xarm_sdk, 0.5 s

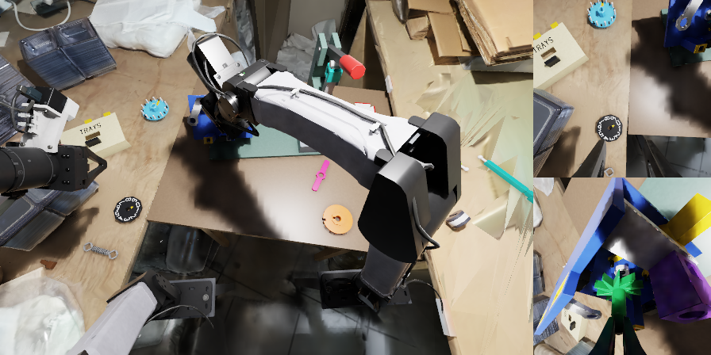R 395 94 153, 49 30 -82, -57 -60 -56, 8. L 242 317 226, 52 -8 -85, -15 -99 0, 35. Camera 32 10 599, 41 -4 -91, -6 -100 1
right.set_servo_cartesian([394.7, 94.0, 152.9, -145.3, -6.9, -48.4])
right.set_gripper_position(71)
left.set_servo_cartesian([242.2, 317.3, 226.1, 179.9, -31.5, -8.5])
left.set_gripper_position(327)

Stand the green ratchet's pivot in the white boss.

right.set_servo_cartesian([394.2, 95.0, 149.9, -144.6, -6.9, -49.4])
right.set_gripper_position(0)
left.set_servo_cartesian([242.1, 317.2, 226.3, 179.9, -31.4, -8.4])
left.set_gripper_position(324)
